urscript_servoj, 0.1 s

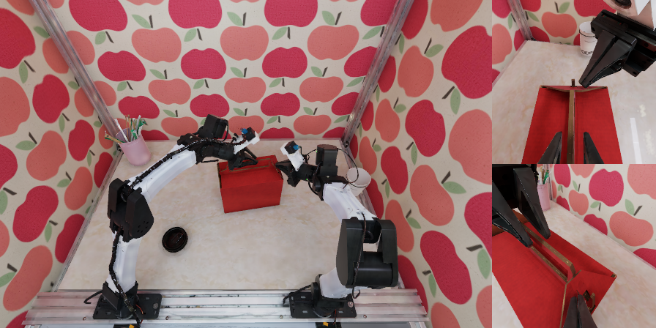R joints -2 85 55 -2 -49 -27, 403 -192 212, 58 73 -35, 79 -61 2, 0. L joints -34 123 118 -36 40 28, 409 -101 237, 12 -85 -52, -99 -14 1, 19. Camera -139 -82 861, 65 1 -76, -1 -100 -2
servoj([-0.0339, 1.4851, 0.9671, -0.0426, -0.8572, -0.4742]) # right
rq_move(255) # right
servoj([-0.5849, 2.1474, 2.0538, -0.6328, 0.7042, 0.4926]) # left
rq_move(203) # left

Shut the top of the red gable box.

servoj([-0.0503, 1.4954, 0.9803, -0.0765, -0.8834, -0.4876]) # right
servoj([-0.5827, 2.1511, 2.0708, -0.6915, 0.6710, 0.4943]) # left
rq_move(201) # left
